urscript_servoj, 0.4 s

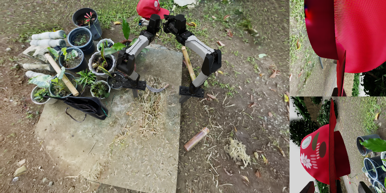R joints 40 92 77 0 4 100, 406 69 811, 79 56 -26, -31 -1 -95, 55. L joints -23 75 62 -4 -17 -101, 414 126 809, 96 -10 -27, 27 7 96, 3. Camera -410 110 1578, 28 3 -96, 13 -99 1
servoj([0.6896, 1.6068, 1.3432, 0.0025, 0.0659, 1.7526]) # right
rq_move(108) # right
servoj([-0.4091, 1.3043, 1.0829, -0.0632, -0.2965, -1.7551]) # left
rq_move(246) # left

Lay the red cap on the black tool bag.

servoj([0.7036, 1.3697, 1.3024, -0.2142, 0.1165, 1.7590]) # right
rq_move(106) # right
servoj([-0.4187, 1.3021, 1.0823, -0.0877, -0.2891, -1.7466]) # left
rq_move(255) # left
